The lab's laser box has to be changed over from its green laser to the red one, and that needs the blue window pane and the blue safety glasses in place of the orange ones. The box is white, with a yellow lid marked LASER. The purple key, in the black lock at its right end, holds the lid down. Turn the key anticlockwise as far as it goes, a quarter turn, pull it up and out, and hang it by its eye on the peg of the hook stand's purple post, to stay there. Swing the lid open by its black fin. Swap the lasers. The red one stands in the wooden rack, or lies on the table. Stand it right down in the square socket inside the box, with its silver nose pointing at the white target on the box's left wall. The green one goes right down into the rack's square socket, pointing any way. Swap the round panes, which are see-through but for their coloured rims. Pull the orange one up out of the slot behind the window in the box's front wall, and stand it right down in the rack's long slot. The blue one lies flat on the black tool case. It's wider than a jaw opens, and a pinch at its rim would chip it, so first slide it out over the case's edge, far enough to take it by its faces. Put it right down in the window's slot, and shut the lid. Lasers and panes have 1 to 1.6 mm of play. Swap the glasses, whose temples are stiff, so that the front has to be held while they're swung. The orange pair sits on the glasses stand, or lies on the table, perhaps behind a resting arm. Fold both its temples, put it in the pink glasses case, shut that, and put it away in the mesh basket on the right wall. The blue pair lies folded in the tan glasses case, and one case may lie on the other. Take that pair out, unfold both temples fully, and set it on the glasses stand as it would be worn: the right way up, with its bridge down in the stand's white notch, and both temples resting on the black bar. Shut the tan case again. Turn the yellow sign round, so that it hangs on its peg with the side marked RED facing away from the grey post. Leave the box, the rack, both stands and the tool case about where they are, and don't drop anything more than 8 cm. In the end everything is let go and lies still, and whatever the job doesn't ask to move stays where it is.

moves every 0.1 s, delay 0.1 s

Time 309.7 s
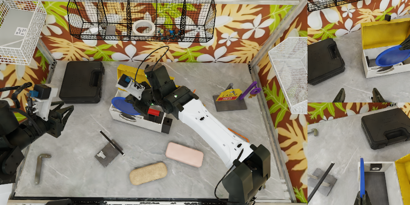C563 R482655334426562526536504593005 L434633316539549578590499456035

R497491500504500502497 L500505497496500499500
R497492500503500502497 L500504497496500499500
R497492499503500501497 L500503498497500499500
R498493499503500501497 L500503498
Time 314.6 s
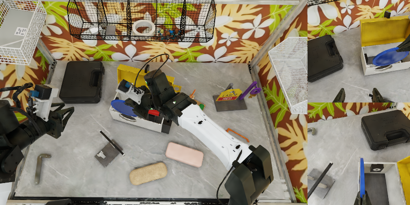C563 R481659333425560528535501594005 L435635315539551577590497456035

R499505500
R499502500
hold
R498498501
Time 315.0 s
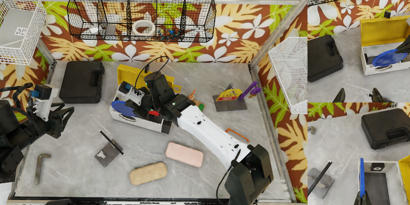C563 R481661333425559528535501594005 L435635315539551577590497456035

R499498500
hold
R499498500
R499498500
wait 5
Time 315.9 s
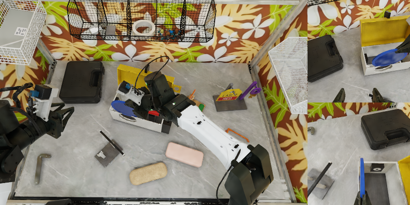C563 R481660333424559528536501593005 L435635315539551577590497456035

hold
R499508500
R499517500
R499526500
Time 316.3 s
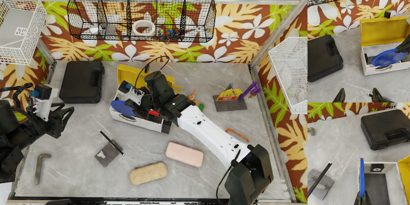C563 R481661333424559528536501593005 L435635315539551577590497456035

R500530500
R499530501
R499532501
R499533501
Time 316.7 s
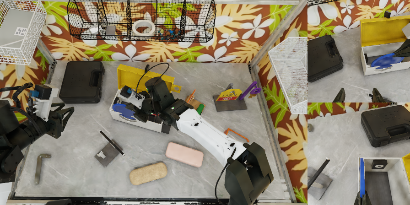C563 R481668333424558529536501593005 L435635315539551577590497456035

R498533501
R498532502
R498529502
R499530501497500498497
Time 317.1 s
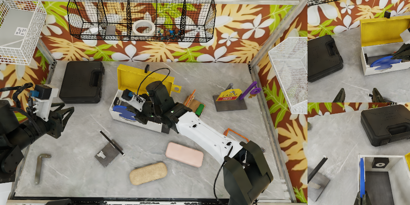C563 R481671333423556530536500593005 L435635315539551577590497456035

R500531501497500498497
R500532501497500498497
R500532501497500498497
R500532501497500497497
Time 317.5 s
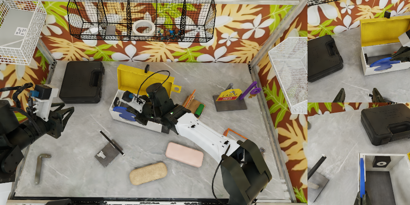C563 R481674333423556530536500593005 L435635315539551577590497456035

R500531501497500497497
R500528501497500497497
R500526501497500497497
R501524501497500497497
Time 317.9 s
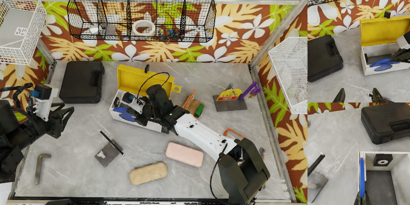C563 R481676333422556530536500593005 L435635315539551577590497456035

R501523501497500497497
R501523501497500497497
R501523501497500497497
R501523500497500497497
R501523501497500497497
R501521500497500497497
R501517500498500498497
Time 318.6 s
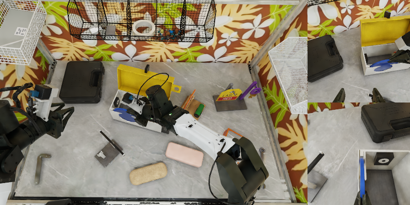C563 R481679333423557529536501593005 L435635315539551577590497456035

R501514500
R501515500
R501514500
R501514500
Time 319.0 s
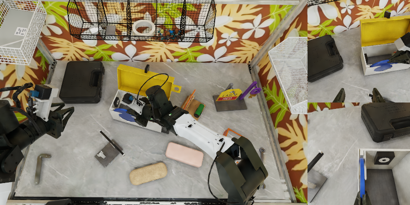C563 R481679333423556529536500593005 L435635315539551577590497456035

R501514500
R501514500
R501513500
R501509500
R501504500
R502504499
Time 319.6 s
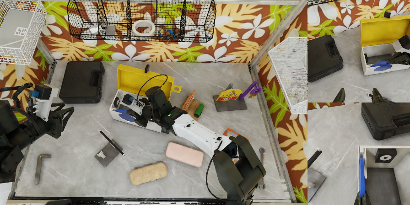C563 R480681333423557529536501593005 L435635315539551577590497456035

R502504499
R502504500
R502504500
R502504499
R501504499
R502504500
R502504499
R502504499
R501503500
R500501500
R500500500500500500497
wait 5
R500500500500500500523
R500500500500500500523
R500501499500500500516
R502503498
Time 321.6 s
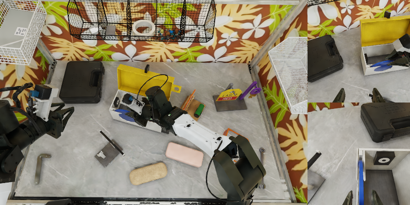C563 R480680334422556530536500593026 L435635315539551577590497456035

R502505497498500498500
R503506497497500498500
R503494497497500498500
R503483497497500498500
R506471495497500497500
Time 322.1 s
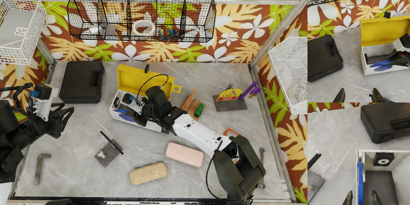C563 R480680334422555530536500593026 L435635315539551577590497456035

R508460494
R522462486498501497500 L507501505
R534468479498501497500 L513501511499500500500
R543476474498501495500 L517502516
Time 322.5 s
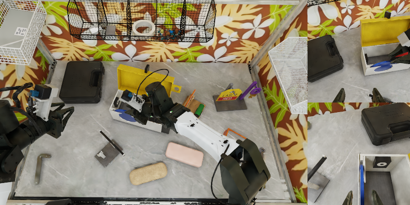C563 R481672332423556529536501593026 L435635315539551576590497456035

R537490479497501495500 L513501514
R537497480497500494500 L515499518499496501500
R539501477496500493500 L521498523499495501500
R546500472496500493500 L528498529498496501500
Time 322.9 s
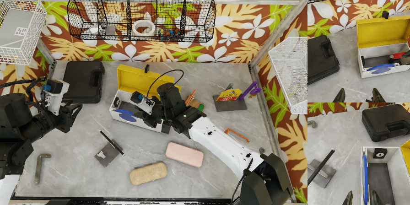C563 R491666327424558530537500593026 L441636320540554574589496455035

R537496477497500495500 L518500523499495501500
R536495476498499495500 L516500524499494501500
R537500475497499494500 L519499524499494501500
R545505470496499493500 L527498529499495501500
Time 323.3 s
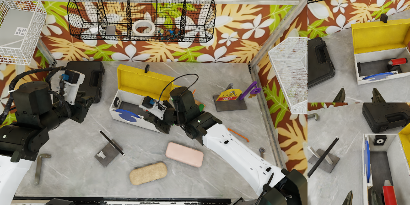C563 R502665321426560530538499593026 L449637327538557573590496456035

R537503475496500494500 L520499523500495501500
R536504474496499495500 L519500522499495501500
R537507473496499495500 L520499524499494501500
R543511468495499494500 L527499529499495501500
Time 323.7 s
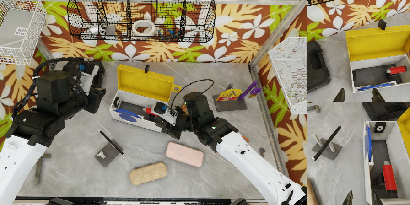C563 R512664315429563531539499592026 L458637334537558572591495458035

R535508474496499495500 L521503521498496501500
R533508473496498495500 L520505520498496501500
R535512471495498494500 L522503522498495501500
R542517467494498494500 L529502526497496501500
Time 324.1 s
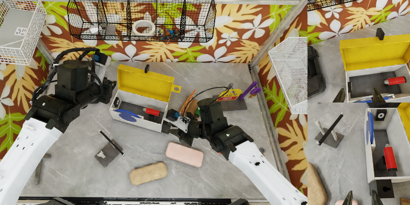C563 R524666309431566531540498592026 L467637343535559573592495460035

R533513472495498495500 L522505519497496501500
R531514470495498495500 L520509517495496502500
R533516469495497495500 L520510518495496503500
R539519465494498495500 L528508523495496503500
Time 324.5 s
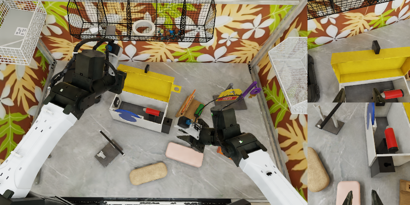C563 R533669305434568531541497591026 L474637350534560572592495461035

R531515470495498496500 L522511516495497503500
R522513472495496497500 L522514515494496503500
R517511473495496498500 L522513517493496503500
R517511474494497498500 L527511522494496503500
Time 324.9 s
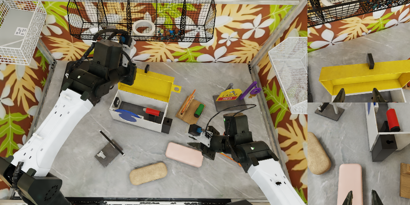C563 R543672300437571532541496591026 L483637358533562572593494463035

R513509477494498498500 L520515513494497504500
R507506480494497499500 L515522508492496505500
R503505483494497500500 L511523505492496506500
R502504484494498500500 L512519508494496505500
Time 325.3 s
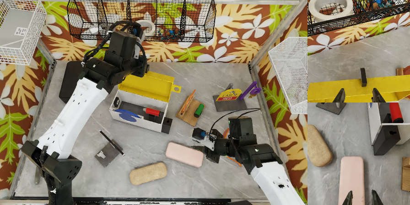C563 R546674298438572531540496591026 L490637365531563571593494465035

R502504485494498500500 L510522505494496505500
R502504485494499500500 L507523501493497505500
R502504485494499500500 L504523499494497505500
R502504485494499500500 L501523498494497506500
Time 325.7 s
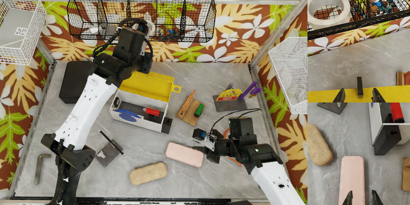C563 R546674297437572531540495592026 L494639368529564571594494467035

R502504485494499500500 L501524497494497506500
R502504485494499500500 L502524499495497505500
R502504485494499500500 L502525499495497505500
R502504486494499500500 L502522498496497505500
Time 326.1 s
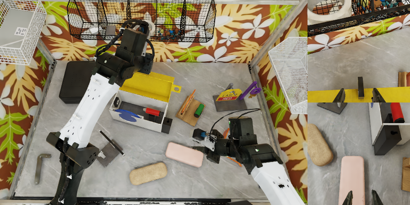C563 R546674297437572530539496592026 L494642369527566570595495468035

R502503487495500500500 L502521498496497505500
R501502490496500500500 L503521498496498505500
R501502492496500500500 L503519498496498504500
R501502493496500500500 L502519498496499504500
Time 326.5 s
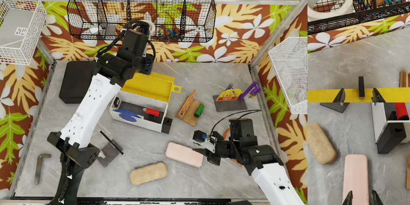C563 R546674295437572529539497592026 L494643369525566570595496470035

R500502494497500500500 L502517498497499504500
R500502494497500500500 L502515497497499503500
R501502495497500500500 L502514498497499503500
R501502495 L502509498498499503500
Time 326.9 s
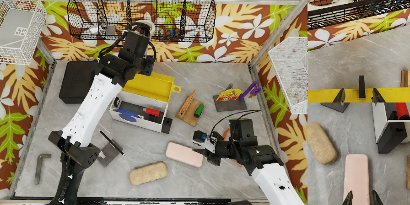C563 R547674295437572528539498592026 L494645369524568569595497470035

R500502495 L502506498
R500501495 L502508497498499502500
R500502495 L501514497497499503500
R501501495 L501514497497499503500
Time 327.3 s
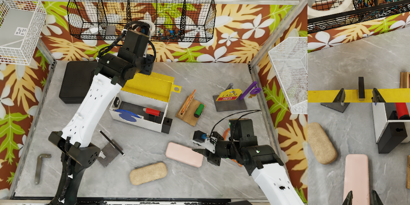C563 R547674295437572528539498592026 L494644369525567570595496470035

R500502495 L502513497497499503500
R500502495 L502507497
R500502495 L502505497
R501501495 L502505497
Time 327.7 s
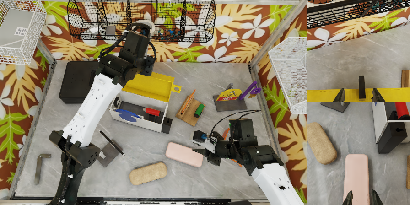C563 R547674295437573528539498592026 L494646369524568569595497470035

R501502495 L501505497
R500501495 L502505497
R500501496 L502505497
R500501496 L502505497
R501501496 L502505497
R501501496 L502505497
R500501496 L501506497
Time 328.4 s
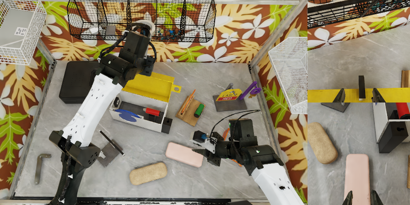C563 R547675295437573528539498592026 L494646369524568569595497470035

R500501496 L501505498
R500501496 L501506498
R501501496 L501505498
R501501496 L501507498
R500501496 L501507498
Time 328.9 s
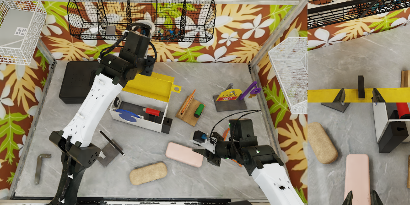C563 R547675295437573528539499592026 L494645369524568569595497470035

R500501496 L501507498
R500501496 L500507497
R500501496 L500507497
R501501496 L500507497
R501501497 L500503497
R500501497 L500501498
L500502498
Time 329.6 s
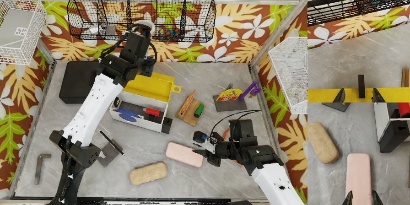C563 R547675294437573527539500592026 L494647368523569568595497470035

L500501498
L500501498
L500501498
L500501498
L500501498
L500501498
L501501497
L500501498
L500501498
L500501498
L501508499499499502500
L502515500497498502500
L503520501496498503500
L503524502496498503500
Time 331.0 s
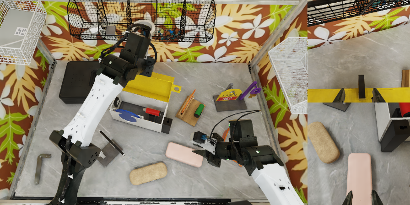C563 R547675294437573527539500592026 L494647369523569568596497471035

L503526502495498503500
L502522500495498503500
L503521500496498503500
L502520499496499503500
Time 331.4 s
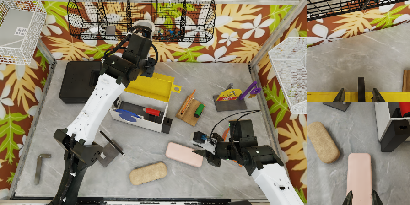C563 R547675294437573527539500592026 L494651370522570567596497472035

L502520498496499503500
L502522499495499504500
L502519500496499503500
L502516499497499503500
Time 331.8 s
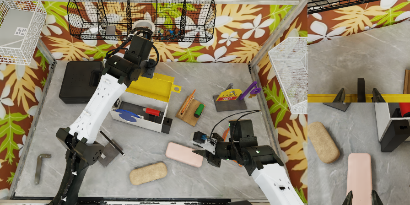C563 R547675294437573527539500592026 L495653371522571567596497472035

L500516496496499503500
L500514496496499503500
L501508497498499502500
L501507497
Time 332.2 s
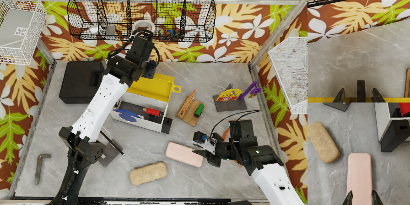C563 R547675294437573527539500592026 L495655370521573566596497473035

L501510497498499503500
L501510497498499503500
L501508497498499502500
L501508497
